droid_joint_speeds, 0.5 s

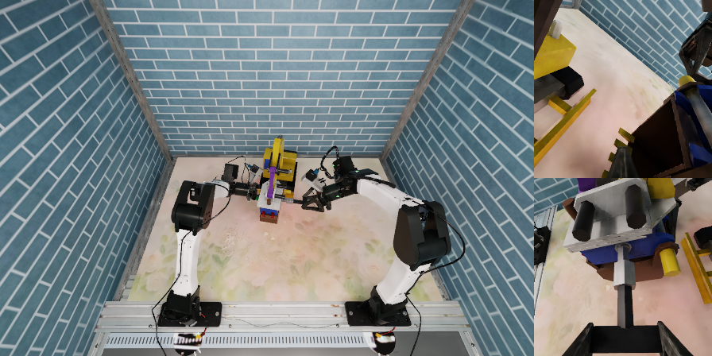R joints 13 102 76 -44 -52 -48, 342 -89 171, 2 82 -58, 95 -20 -25, 55. L joints -11 133 85 -2 74 10, 443 50 87, -2 -98 -20, -78 -11 61, 0. Camera -130 62 874, 64 -1 -77, 0 -100 1

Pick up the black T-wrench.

[0.07, 0.02, 0.02, 0.08, 0.02, 0.10, 0.52, 0.00, 0.00, 0.00, 0.00, 0.00, 0.00, 1.00]
